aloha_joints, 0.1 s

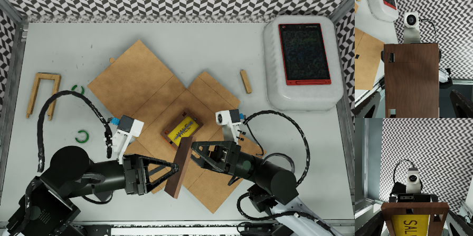R joints 35 74 26 71 -36 101, 231 -26 303, 29 91 30, 14 27 -95, 80. L joints -36 59 54 -14 42 -65, 189 25 316, 16 -96 -25, -15 -27 95, 91. Camera 155 7 851, 25 -1 -97, -1 -100 1
[-0.632, 1.021, 0.949, -0.252, 0.728, -1.134, 1.00, 0.604, 1.290, 0.449, 1.241, -0.636, 1.763, 0.88]

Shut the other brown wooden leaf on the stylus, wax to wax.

[-0.635, 1.020, 0.942, -0.247, 0.716, -1.136, 1.00, 0.604, 1.288, 0.457, 1.241, -0.635, 1.759, 0.71]
